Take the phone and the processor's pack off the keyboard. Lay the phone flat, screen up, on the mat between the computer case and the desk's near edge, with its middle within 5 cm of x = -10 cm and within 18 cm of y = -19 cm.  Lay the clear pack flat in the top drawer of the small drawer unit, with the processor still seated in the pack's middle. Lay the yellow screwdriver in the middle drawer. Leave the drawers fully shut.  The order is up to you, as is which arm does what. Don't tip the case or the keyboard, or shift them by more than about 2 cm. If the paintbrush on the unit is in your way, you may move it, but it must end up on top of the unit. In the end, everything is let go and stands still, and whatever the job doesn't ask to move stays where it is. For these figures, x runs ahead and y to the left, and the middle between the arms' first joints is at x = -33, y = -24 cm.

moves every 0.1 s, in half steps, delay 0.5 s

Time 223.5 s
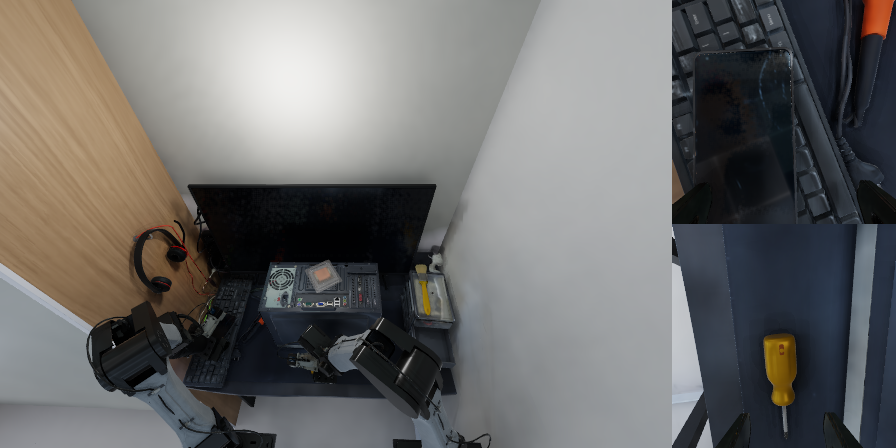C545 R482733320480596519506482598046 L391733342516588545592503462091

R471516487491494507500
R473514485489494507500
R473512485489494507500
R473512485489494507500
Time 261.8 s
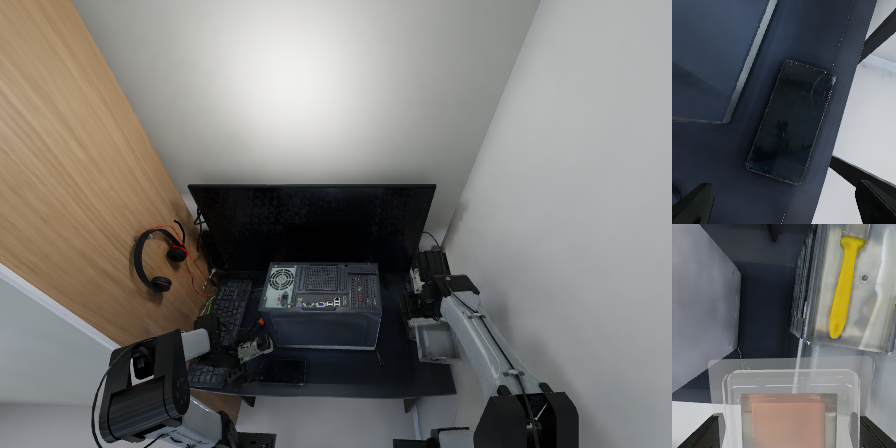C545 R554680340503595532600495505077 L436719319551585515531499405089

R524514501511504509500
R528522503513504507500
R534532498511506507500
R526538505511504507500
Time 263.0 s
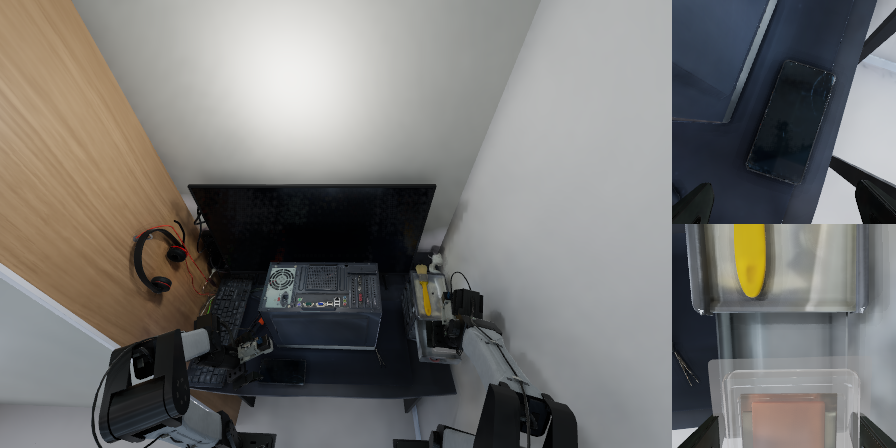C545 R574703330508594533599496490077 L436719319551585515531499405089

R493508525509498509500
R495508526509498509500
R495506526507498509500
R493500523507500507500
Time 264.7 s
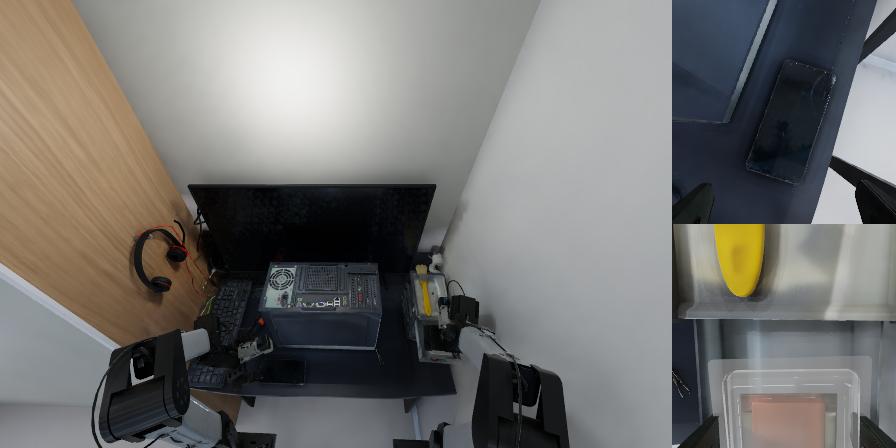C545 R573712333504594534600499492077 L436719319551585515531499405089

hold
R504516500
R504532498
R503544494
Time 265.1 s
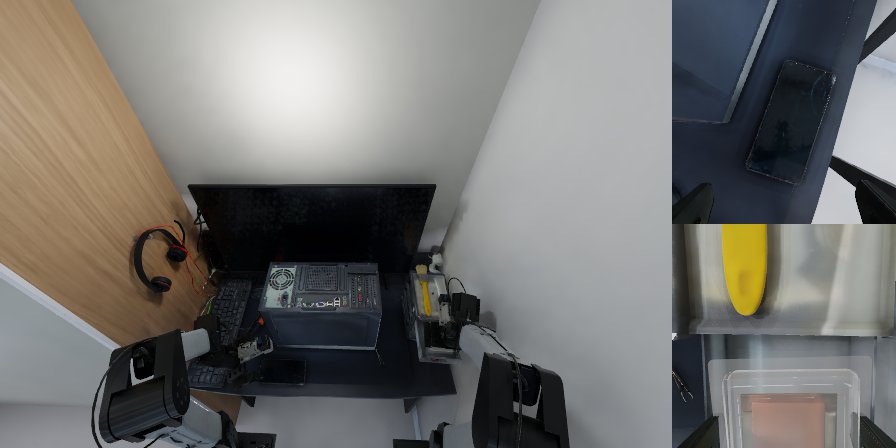C545 R574711334503593535600500492077 L436719319551585515531499405089

R496554483
R492556479494498501500
R492552479492498501500
R491540475492498503500
R491528473492498503500
R489520475492498501500
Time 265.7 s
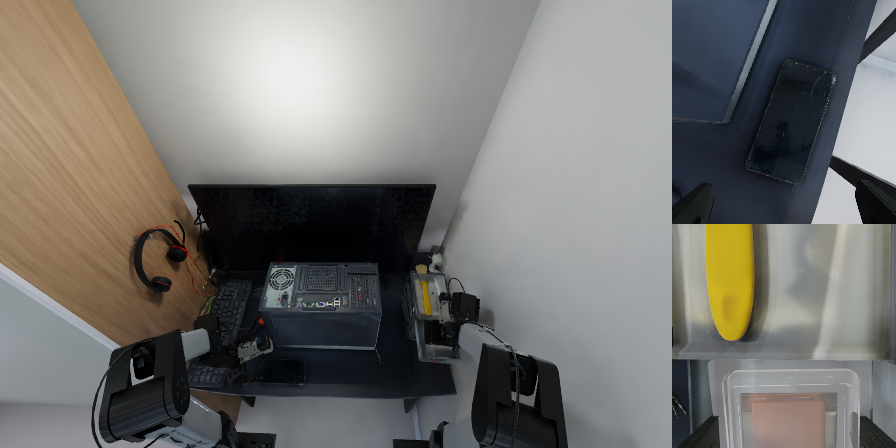C545 R575714338504592539600499491077 L436719319551585515531499405089

R491518475494498501500
R491518475494498501500
R491518475494498501500
R492514479494498501514
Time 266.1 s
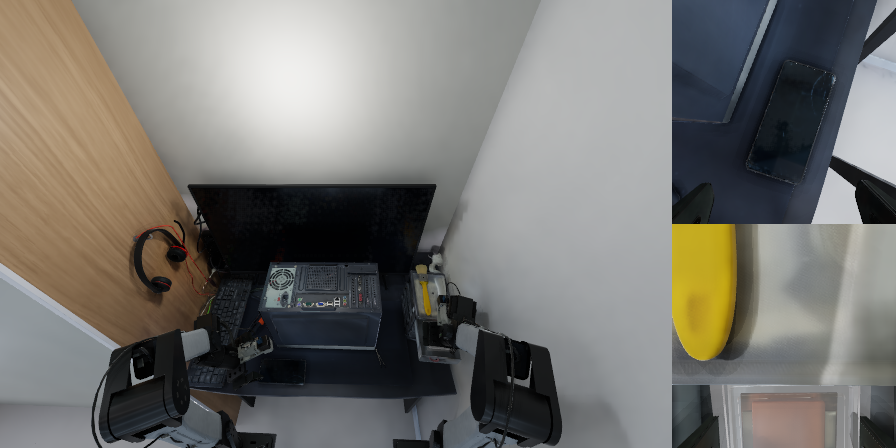C545 R575719338504592539600499491077 L436719319551585515531499405089

R495508489496498500508
R497504494
R499504494
R501504492
R501504492
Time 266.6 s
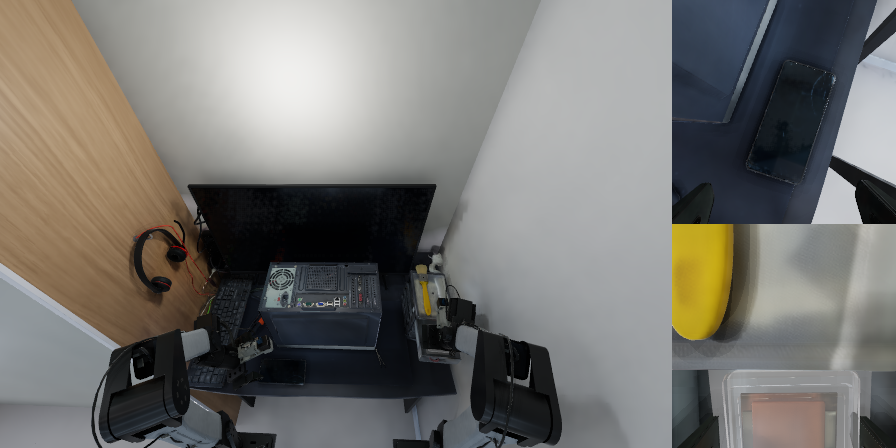C545 R575720336503593537600500491080 L436719319551585515531499405089

R499494494
R499484494
R500460496
R504438502
R507422511511500495500
R510412517521500492500
R507428487527498489495
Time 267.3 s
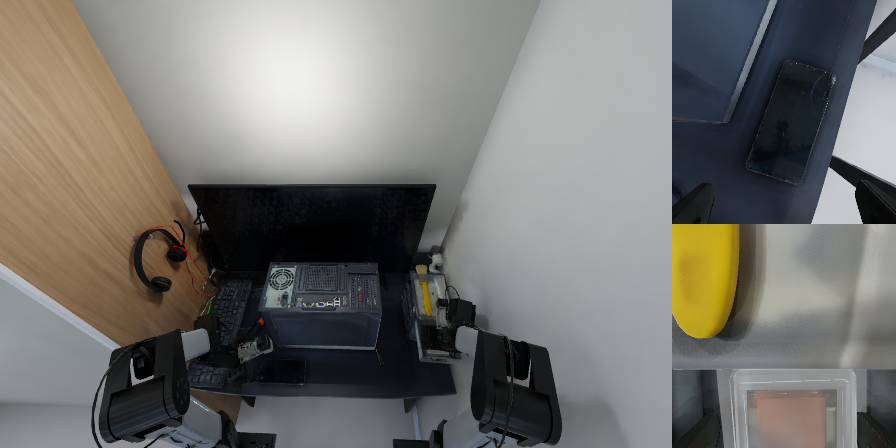C545 R575720336503593537600500491083 L436719319551585515531499405089

R502446460528498487495
R499472452519498490494
R499482456517498490490
R500486462517498492491
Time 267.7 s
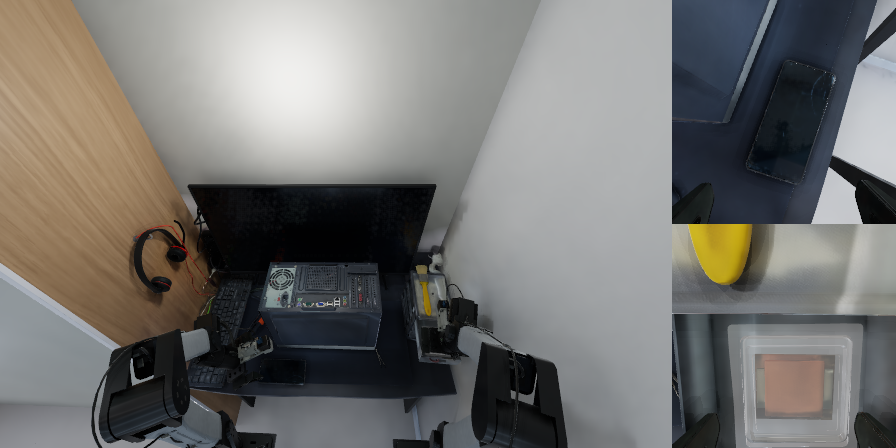C545 R573715331502595532600501491084 L436719319551585515531499405089

R500486462515498492500
R501486472513498493500
R500488478511498495500
R498492482506498497500
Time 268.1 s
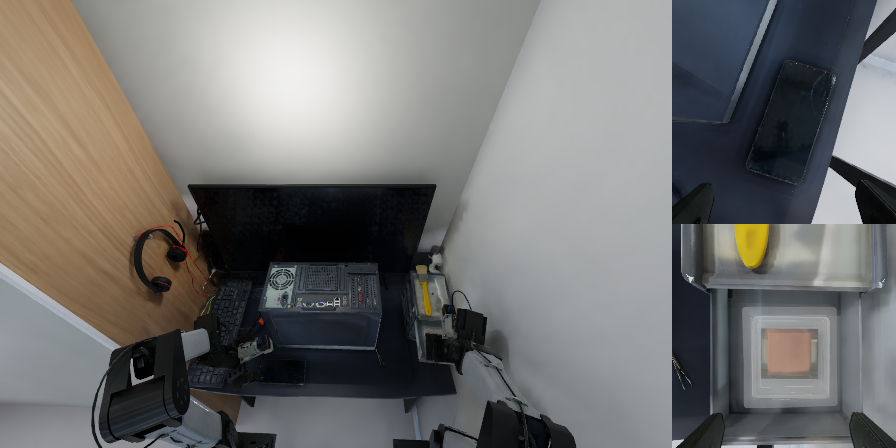C545 R573708326507590544600497491076 L436719319551585515531499405089

R498494482506498497500
R498494482506498499500
R498496482506498499500
R496496483506498499500
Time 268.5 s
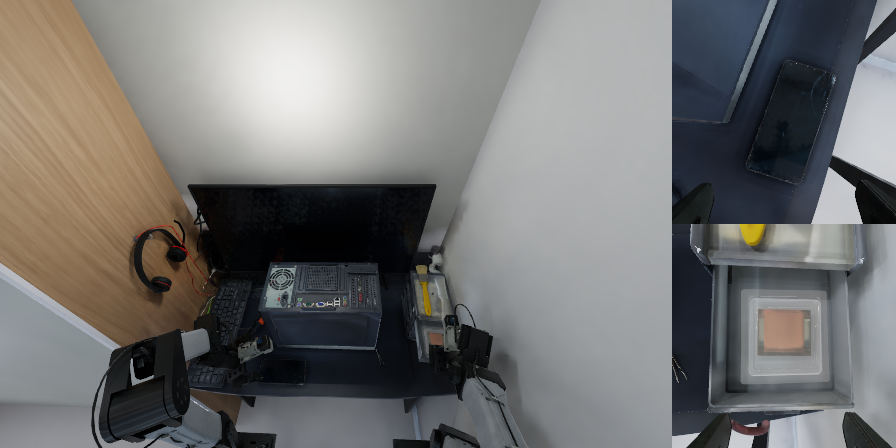C545 R573706320510586551599493491070 L436719319551585515531499405089

R496496483
R497496488
R499496494
R496498498
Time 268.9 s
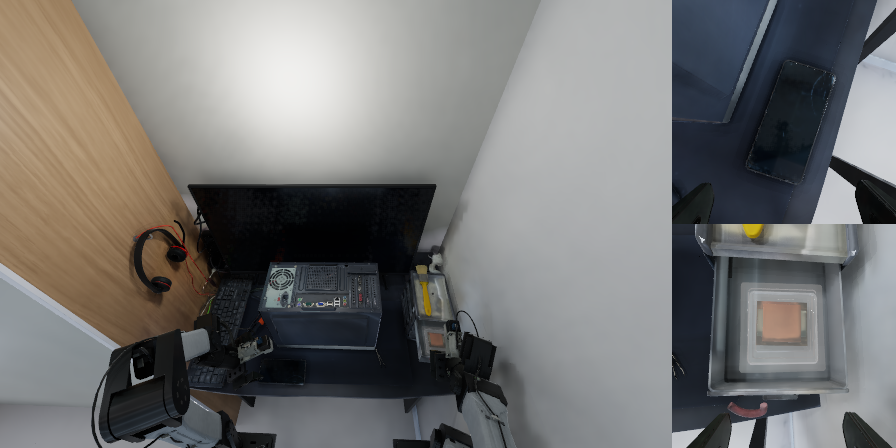C545 R573705317512583554599492491070 L436719319551585515531499405089

R496500498
R498500498
hold
hold
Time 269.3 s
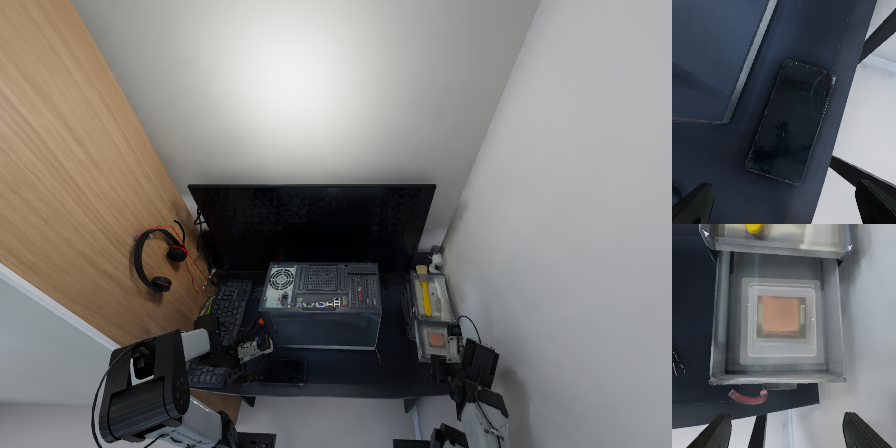C545 R573705315512582555599491491070 L436719319551585515531499405089

hold
hold
hold
hold
R498516496
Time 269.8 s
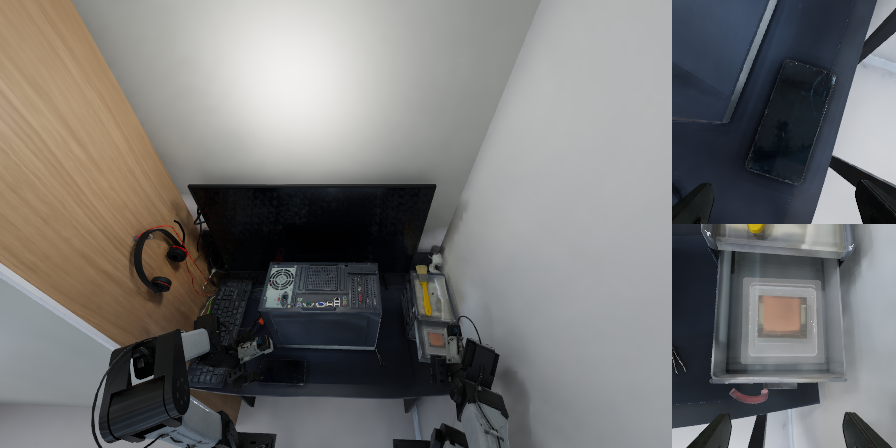C545 R573705315512582556599491492070 L436719319551585515531499405089

R499534492498500500500
R499558492
R501572494
R499564508500500500500
R499544524506500501500
R503520547516500500500
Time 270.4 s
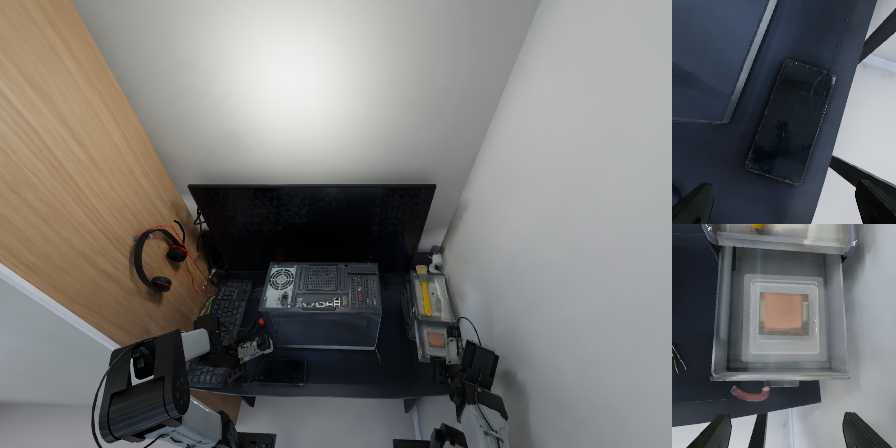C545 R572706314512582556599492492070 L436719319551585515531499405089

R500512558522500500500
R495512562520498502500
R495512566516498504500
R496510574512500505500
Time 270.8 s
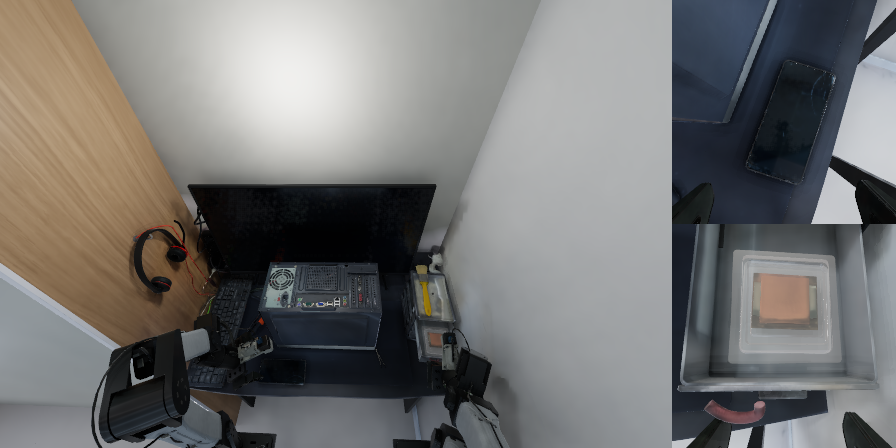C545 R573716315513580558599490491070 L436719319551585515531499405089

R501500589510500505500
R508488599512502503500
R512484598510504499500
R511486582508504499500
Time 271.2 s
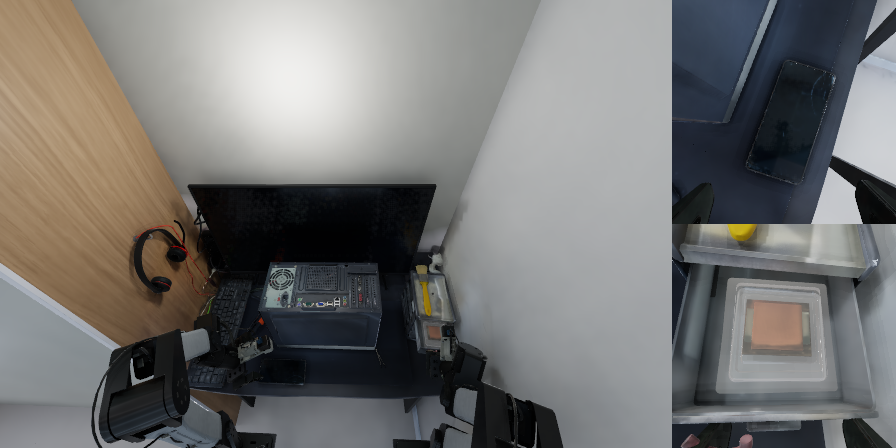C545 R575718325515571569599488491070 L436719319551585515531499405089

R511486570506504497500
R509492545504504498500
R507494529
R504494521
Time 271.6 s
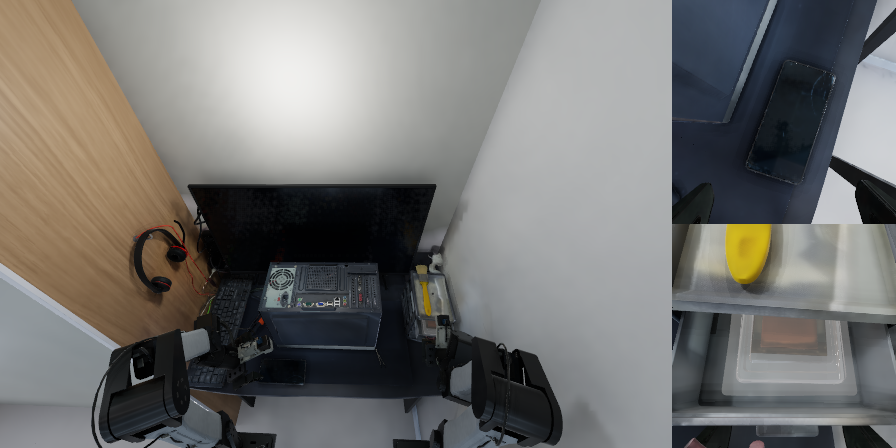C545 R574720336511570570599492493070 L436719319551585515531499405089

R504494521
R504494521
R504494521
R504494517
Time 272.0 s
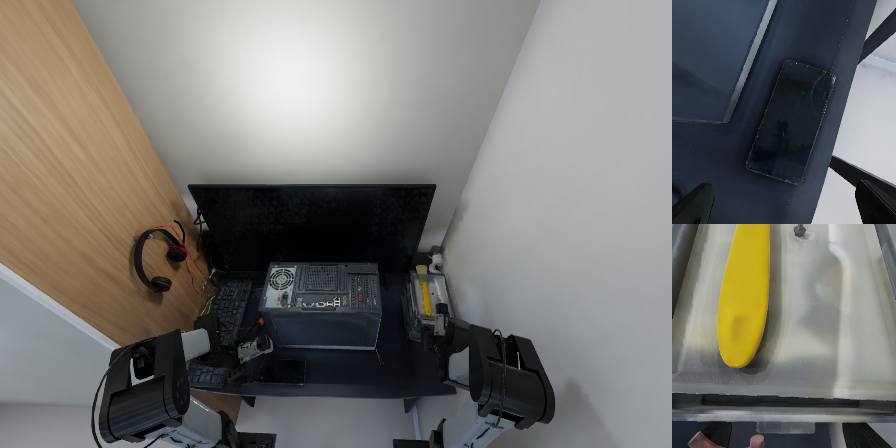C545 R575719344511569572599492493070 L436719319551585515531499405089

R505496511
R504498504
hold
R500486484
R498472464
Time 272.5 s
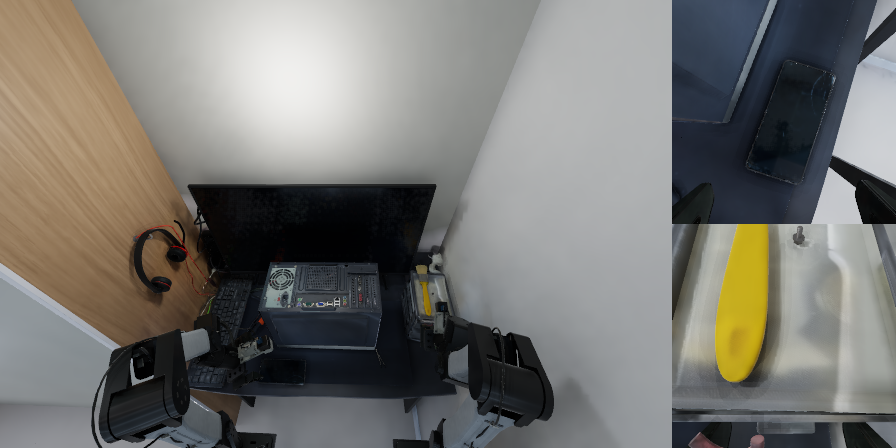C545 R575719345511568572599492492070 L436719319551585515531499405089

R495440449
R496418439
R497422449506500497500
R500436462506500497500
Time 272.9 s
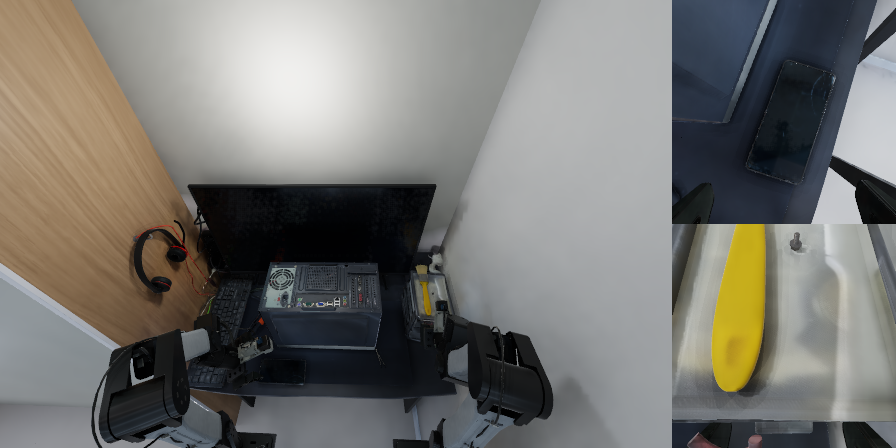C545 R576719346512568572599492491070 L436719319551585515531499405089

R499474470
R502492480
R501502488
R499504488
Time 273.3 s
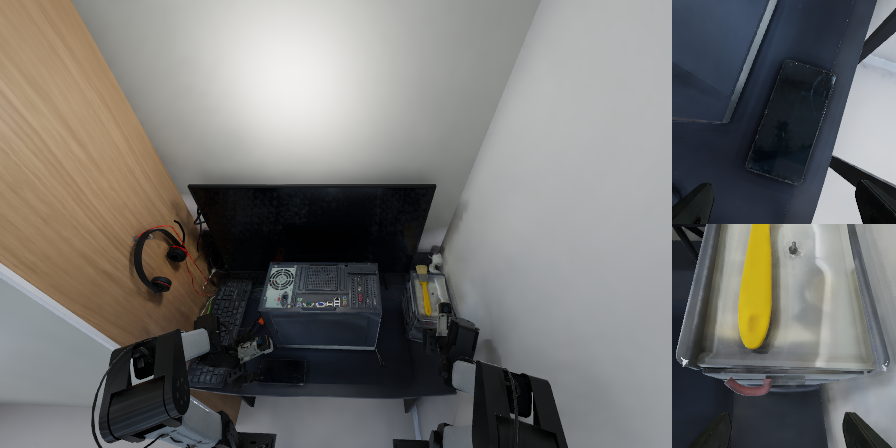C545 R574709339512569571599492491070 L436719319551585515531499405089

R499504488
R499504488
R497506490
R495508489
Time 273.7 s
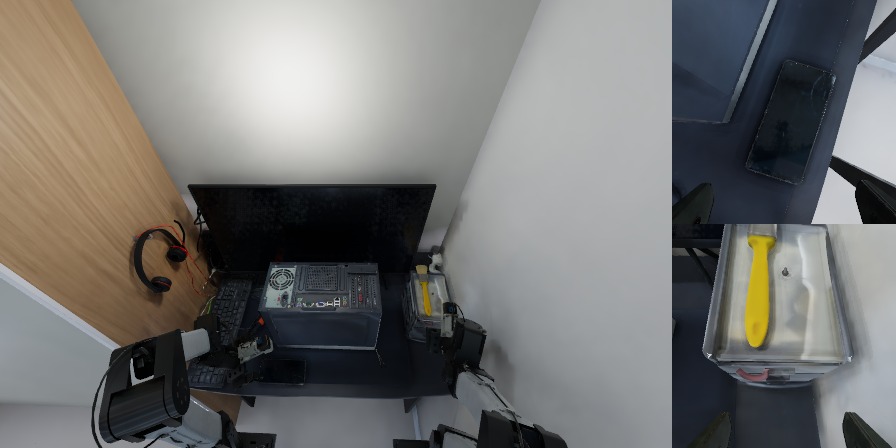C545 R574703336514568572599491490070 L436719319551585515531499405089

R495508493
R496504496
hold
hold
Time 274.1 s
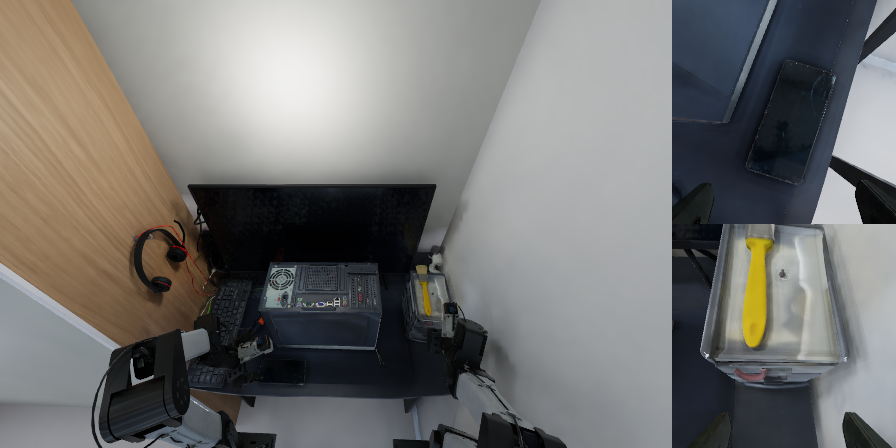C545 R575703336514567573599490489070 L436719319551585515531499405089

hold
hold
hold
hold
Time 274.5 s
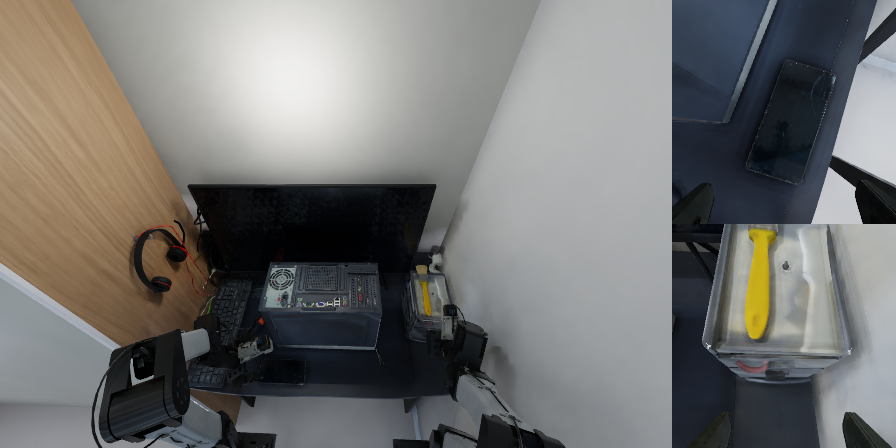C545 R574704335513568572599491491070 L436719319551585515531499405089

hold
hold
hold
hold
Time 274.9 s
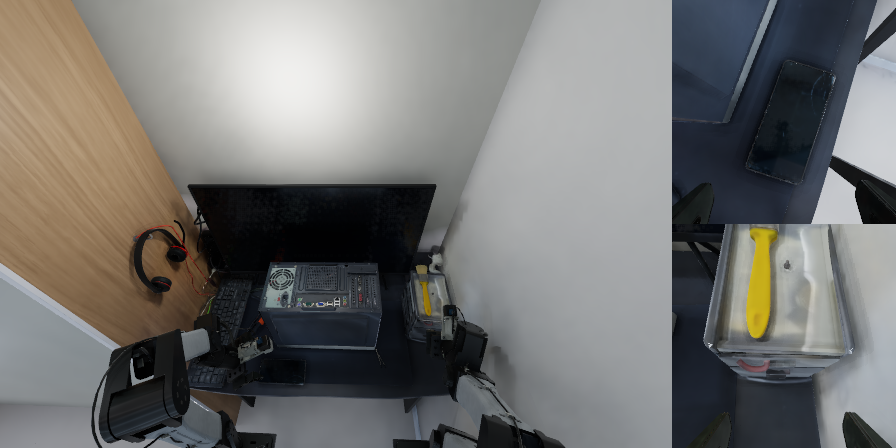C545 R574704335513568572599491491070 L436719319551585515531499405089

hold
hold
hold
hold
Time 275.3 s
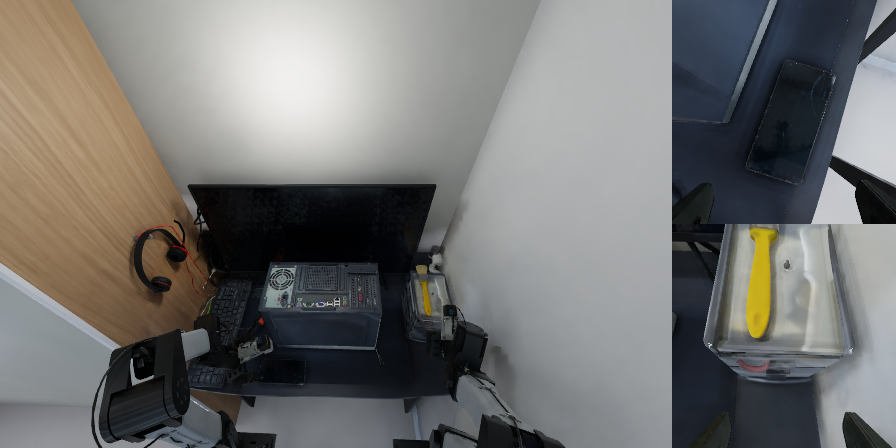C545 R574704335513568572599491491070 L436719319551585515531499405089

done
